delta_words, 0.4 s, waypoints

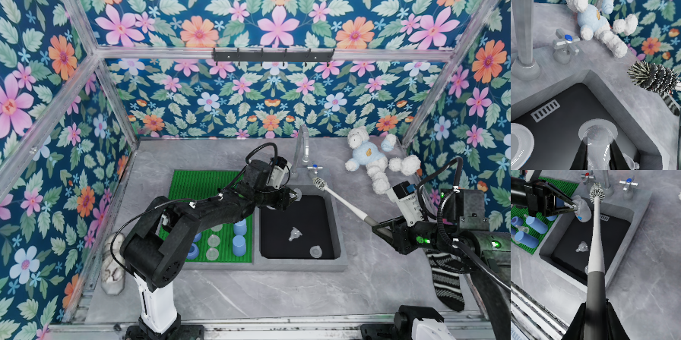R 314 610 321, -48 71 52, 86 24 46, 19. L 125 710 485, 79 49 38, 60 -49 -63, 18. Camera 856, 1 77 63, 100 -1 0

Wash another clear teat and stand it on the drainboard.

R left 6 down 4 away 3 tipnear 3 cw 2 tipleft 3 close 19 L right 9 up 35 away 14 tipaway 3 cw 1 tipright 8 close 12
